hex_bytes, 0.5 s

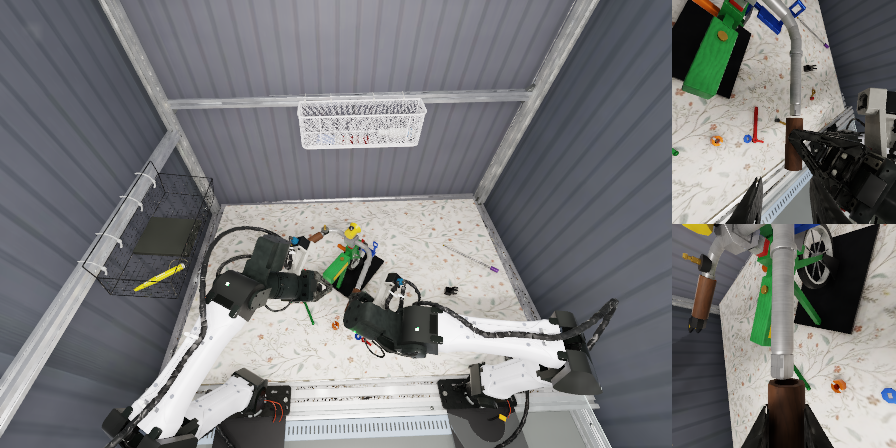R 43 686 311, -34 60 72, 68 69 -25, 22. L -38 623 313, 70 66 28, 71 -64 -29, 34. Camera 898, -1 77 64, 100 1 0

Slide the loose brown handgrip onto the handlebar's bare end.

83A8038227FF7FB81EFFF800800800800800800A14
